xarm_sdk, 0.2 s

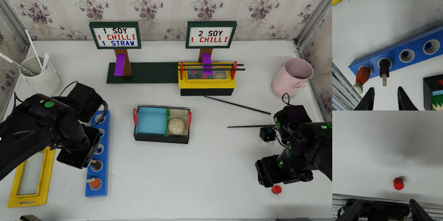R 154 -301 80, -8 -3 -100, 18 -98 2, 66. L 207 203 109, 0 -1 -100, 95 -31 0, 33. Camera 8 -9 717, 49 0 -87, 0 -100 0
right.set_servo_cartesian([153.6, -300.8, 80.0, 179.1, 4.8, 10.5])
right.set_gripper_position(668)
left.set_servo_cartesian([207.1, 203.5, 109.1, 179.8, 0.4, 71.9])
left.set_gripper_position(330)

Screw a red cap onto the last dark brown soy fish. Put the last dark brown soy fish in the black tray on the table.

right.set_servo_cartesian([148.4, -326.2, 58.3, 180.0, -0.2, 0.0])
right.set_gripper_position(676)
left.set_servo_cartesian([206.9, 203.2, 109.1, 179.8, 0.4, 71.8])
left.set_gripper_position(332)
